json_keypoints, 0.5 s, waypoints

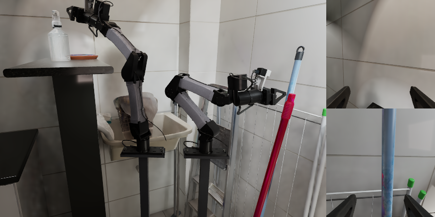R -31 -429 303, 29 -95 10, -96 -28 4, 71. L 228 509 670, 50 78 37, 85 -53 -1, 92. Camera -948 10 476, 96 4 -26, 5 -100 0
{"right": {"points": [-65.5, -314.7, 291.0, 12.5, -416.1, 301.0, -74.9, -441.9, 305.0]}, "left": {"points": [168.4, 414.7, 625.5, 275.2, 479.2, 669.7, 180.7, 538.6, 670.5]}}

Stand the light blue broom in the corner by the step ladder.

{"right": {"points": [-53.4, -369.9, 300.0, 19.1, -475.3, 311.4, -70.0, -496.2, 316.4]}, "left": {"points": [168.1, 414.7, 625.4, 275.0, 479.2, 669.7, 180.0, 538.6, 670.5]}}
